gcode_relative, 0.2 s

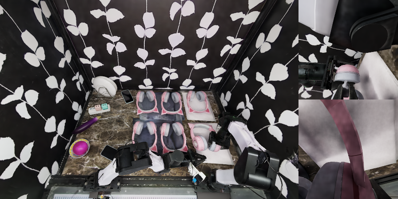R 194 -356 98, -10 -2 -100, -39 -92 5, 58. L 108 -248 136, 13 -99 -6, -24 3 -97, 10. Camera -109 58 897, 64 -1 -77, 0 -100 2

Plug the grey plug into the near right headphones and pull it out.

T1 G91 G1 X0.0 Y0.0 Z0.0 A0.0 B0.0 C0.0 S16.6
T2 G91 G1 X5.8 Y-2.1 Z-1.3 A0.0 B0.0 C0.0 S0.0
